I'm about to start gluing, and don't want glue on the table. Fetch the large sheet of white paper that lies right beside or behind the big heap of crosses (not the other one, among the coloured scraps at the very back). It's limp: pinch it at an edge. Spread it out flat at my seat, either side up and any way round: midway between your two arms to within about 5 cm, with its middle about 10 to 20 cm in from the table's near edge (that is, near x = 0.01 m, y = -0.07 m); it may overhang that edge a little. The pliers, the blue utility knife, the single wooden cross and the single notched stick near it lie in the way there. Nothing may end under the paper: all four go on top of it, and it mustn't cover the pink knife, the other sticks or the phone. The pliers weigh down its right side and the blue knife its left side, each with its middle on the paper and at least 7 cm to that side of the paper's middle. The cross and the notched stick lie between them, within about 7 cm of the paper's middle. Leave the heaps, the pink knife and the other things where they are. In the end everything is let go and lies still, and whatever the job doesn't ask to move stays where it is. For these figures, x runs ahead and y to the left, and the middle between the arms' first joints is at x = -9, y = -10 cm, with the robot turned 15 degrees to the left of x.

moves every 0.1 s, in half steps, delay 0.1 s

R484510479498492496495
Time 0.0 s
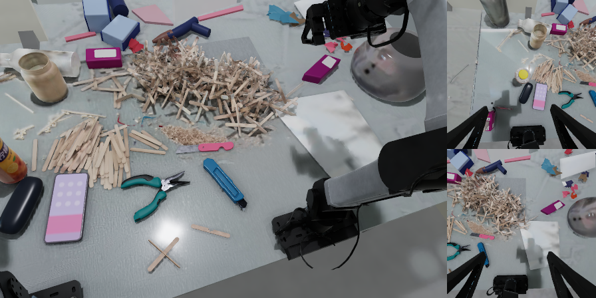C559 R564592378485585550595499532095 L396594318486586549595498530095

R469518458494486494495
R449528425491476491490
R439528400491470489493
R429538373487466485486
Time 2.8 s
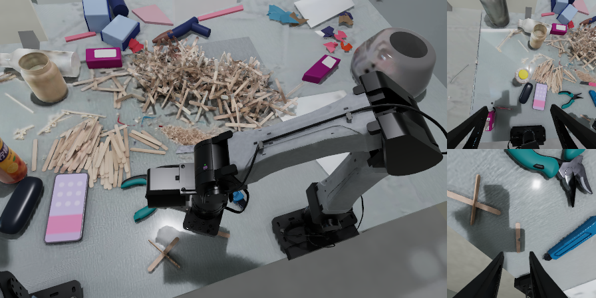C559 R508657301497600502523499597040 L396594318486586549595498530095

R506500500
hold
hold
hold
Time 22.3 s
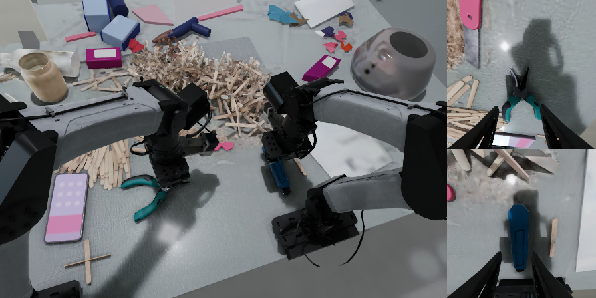C559 R555660345498600507596500527047 L488661327503600499541498409064

R611420542522494504500 L500560500
R642460558524488504500 L500544500
R645484572528476506500 L498534498
R643496592537466507500 L498524496
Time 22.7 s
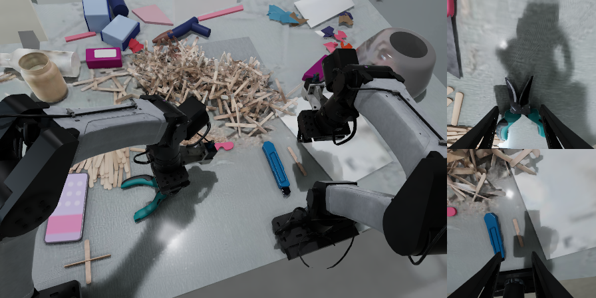C559 R575648352496598520599500515047 L488670327503600499541498409064

R642496614547460509500 L496522494
R646492630557460508500 L493518492
R648486638561462506500 L491516489
R638492631560466504500 L491514489496502504493
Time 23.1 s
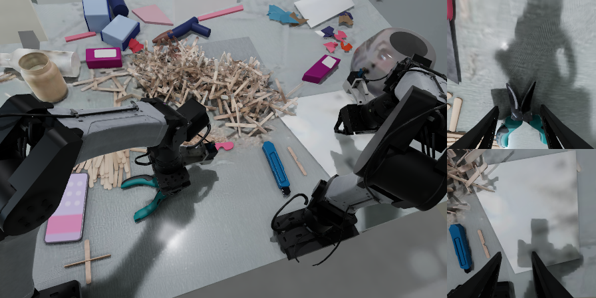C559 R600650364488594533598506519047 L488671327504600500541498409064

R627498619556470502500 L491512489496502504493
R601508597548474501500 L491512489496502504487
R584512582542480501500 L491512489498502504491
R561514564530484500500 L491510491498502504487
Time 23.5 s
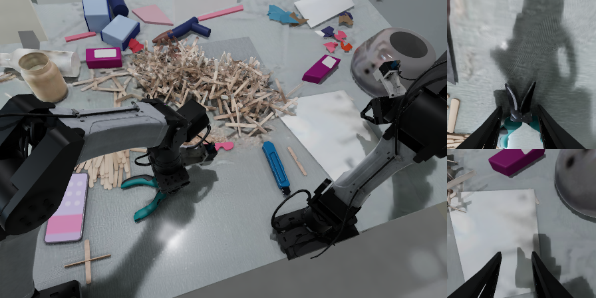C559 R620652380482585550596504528047 L488672327503600499541498409051

R546512549522488498500 L493508492498502502491
R526506534516490499500 L495506492498502502487
R514502521512492499500 L495506492498502502491
R507500514510494499500 L495506492498500502479
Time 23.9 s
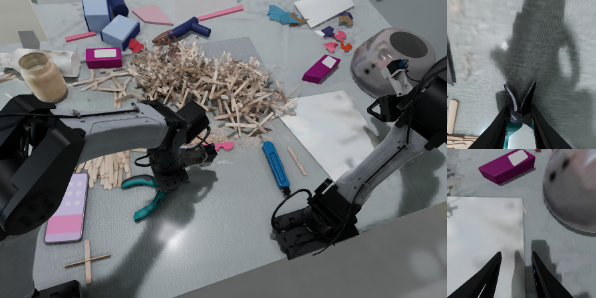C559 R627654386480581556595502532047 L488673327503600500540499408035

R507502510508496501500 L493506492498500502483
R507502510508496501500 L494506494498500502486
R507504510508496501500 L494506494498500502486
R505504508506498500500 L494506494496500502486
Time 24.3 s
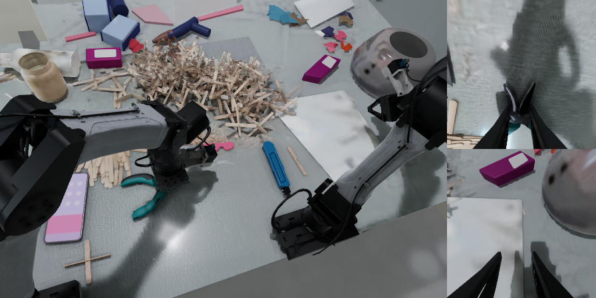C559 R627654386479580557594501533047 L488673327503600500540499408031

R502502506 L494506494
L494506494
L494506494
R498502498 L494506494
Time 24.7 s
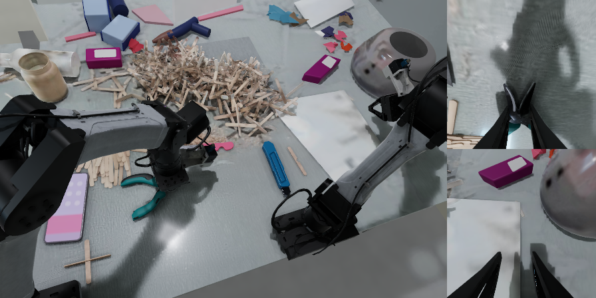C559 R628653388479578559594500534047 L488673327503600500540499408031

R496504496 L496506494
R496504496 L496506494
R496504496 L496506494
R496504496 L496506494
R498504496 L496506494
R498504496 L496506494
R498524496 L496482494
R498544496 L495458492
R500562498 L487424491498494502490
R502568502 L483390493500488500490
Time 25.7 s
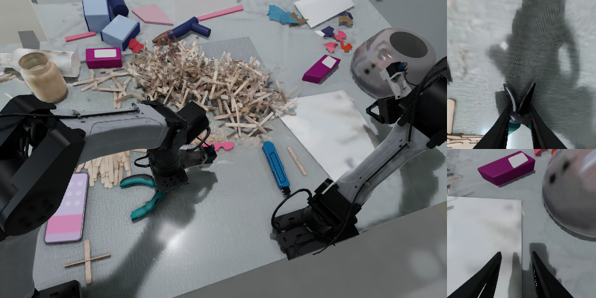C559 R627657387478578558594501534047 L487672325501600497539497408031

R506560506 L464360495506466496490
R511550507 L444338496513444491490
R513534507 L405358487515424491490
R511526507 L374394471512414495490
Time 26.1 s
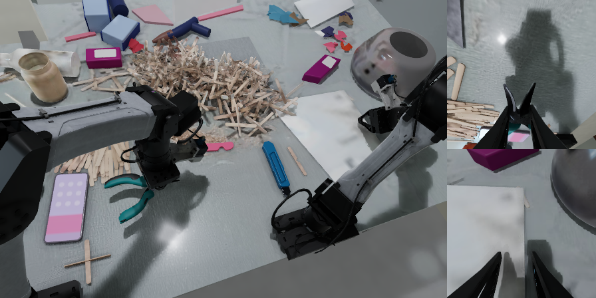C559 R626667386477579557594502534047 L480659323500600496551496414031

R506518506 L357436456504410498490
R504514504 L359454456504410498490
R504514502 L365458465510412497490
R502516500 L371458469514414497490
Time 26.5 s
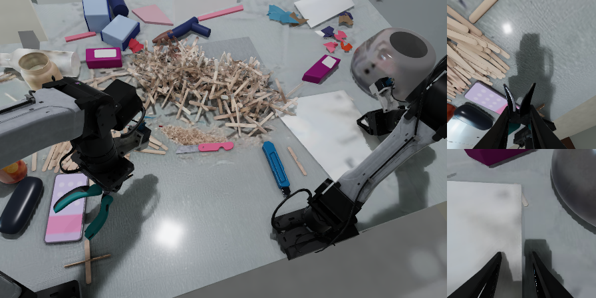C559 R627669387479578559594500534047 L456653315500600494583497444031

R502514500500502500495 L382458474516422497490
R502514500498502502495 L390462476514428499490
R502514500498502500479 L409466482512440499490
R506514500498502500481 L423468485512450499490
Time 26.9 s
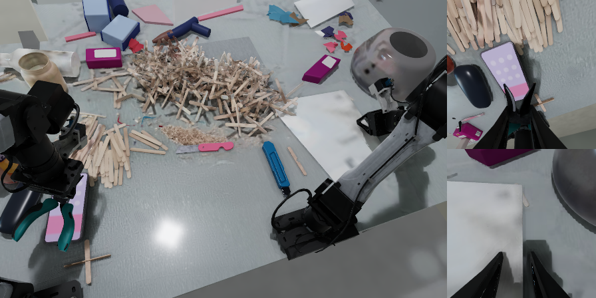C559 R626670387478577559594501534039 L436650309501600496598498482031

R508516497496502498466 L441470492512462501490
R508516495496502498475 L456470495512470501490
R502516494494502500491 L476470502512482501490
R499514492492502501492 L486472505512488501490
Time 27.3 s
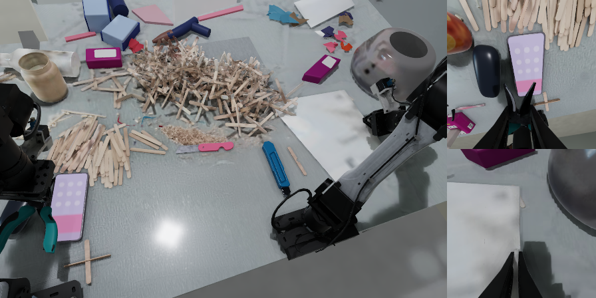C559 R628670388479576561594499533009 L427650306502600496600498501031

R497514492492502501492 L495474508512492501490
R497512492492502501492 L495474508512494501490
R498512494 L495472510512494501490
R500512494 L495472510512494501490
R500512494 L497476510512494501490
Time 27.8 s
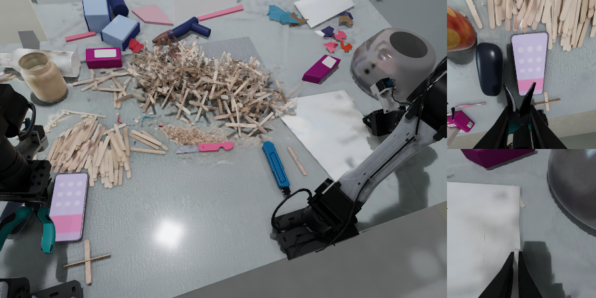C559 R628670388479576561594499533009 L426649306502600497600498502031

R500510494 L499480510510496501490
R500512494 L499486512506498502490
R500512494 L499492510
R500512494 L499496508
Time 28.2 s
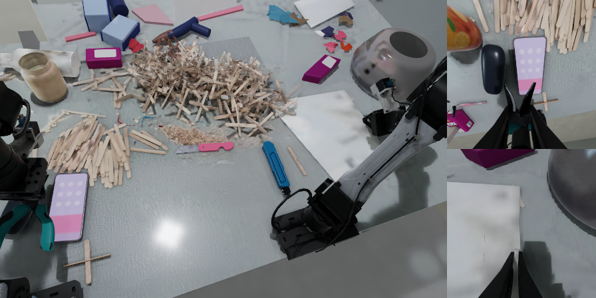C559 R628670388479576561594499533009 L426647307502600501600498504031

R500512494
R500510494
R500512494
R503496490
R509480485494504500492
R522462474494506500492
R532444464496508500492
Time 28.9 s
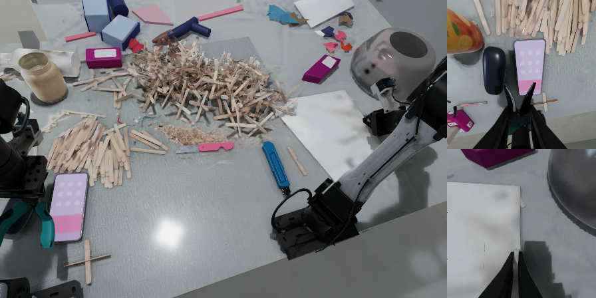C559 R628670388479577560594500533009 L426646307502600502600498505031

R550430446498514498492
R562414439502516496492
R562384443507516491492
R558364448509516489492
